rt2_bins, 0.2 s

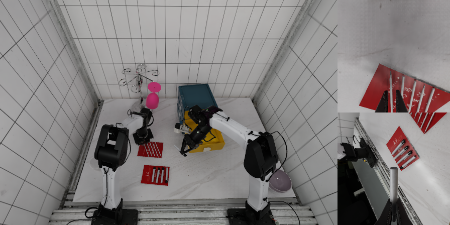R 251 -5 169, -40 59 -71, 49 -52 -70, 9. L 378 202 27, 2 -1 -100, 37 -93 1, 9. Camera -125 73 906, 64 -1 -77, -1 -100 1

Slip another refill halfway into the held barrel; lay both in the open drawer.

0 128 128 128 128 128 128 255 127 128 125 129 130 128 231
